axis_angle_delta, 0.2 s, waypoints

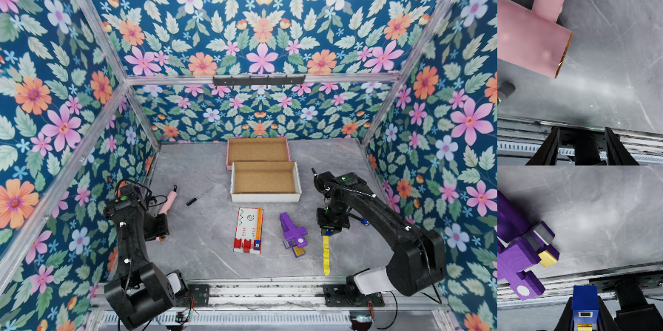R 182 -218 134, -24 5 -97, -18 -98 0, 21. L 173 378 141, 5 -8 -99, 27 -96 10, 44. Camera -107 50 910, 61 1 -79, 0 -100 -2

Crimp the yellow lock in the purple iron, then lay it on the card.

right position: -0.1 1.0 0.0; rotation: -0.06 0.05 1.00 6.8; gripper: 0.0
left position: -0.8 2.7 0.1; rotation: 0.06 0.32 -0.94 4.1; gripper: 4.5
